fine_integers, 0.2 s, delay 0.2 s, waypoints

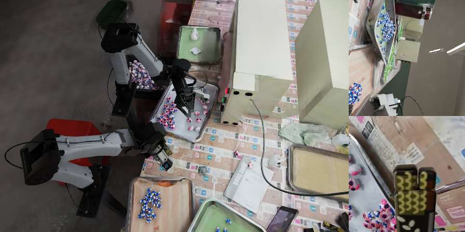R 235 -18 90, 30 47 -83, -63 -55 -54, 22. L 337 97 176, 42 -90 -9, 19 0 98, 44. Camera 355 -402 974, -8 51 -86, 99 16 0
23509,-1845,9048,-23515,10008,-1247,2242,33714,9669,17633,15842,4987,2010,4431

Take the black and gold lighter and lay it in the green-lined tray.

26314,-386,13048,-20561,7794,-993,1583,33749,9737,17722,15877,4953,2067,4394
